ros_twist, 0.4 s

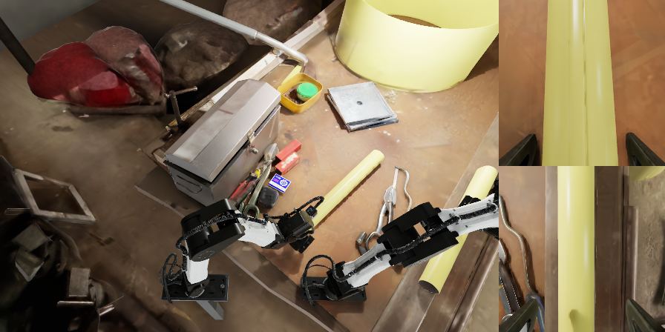R 162 -620 197, 30 -30 -90, -65 -76 3, 84. L 194 -130 14, 41 -44 -80, -74 -68 0, 83. Camera -192 16 997, 56 3 -83, 2 -100 -3

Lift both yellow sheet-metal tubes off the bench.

right_twist: {linear: {x: 0.088, y: -0.076, z: 0.012}, angular: {x: -0.05, y: -0.08, z: 0.01}}
right_gripper: {position: 0.084}
left_twist: {linear: {x: 0.044, y: -0.052, z: 0.097}, angular: {x: 0.12, y: 0.11, z: -0.01}}
left_gripper: {position: 0.084}
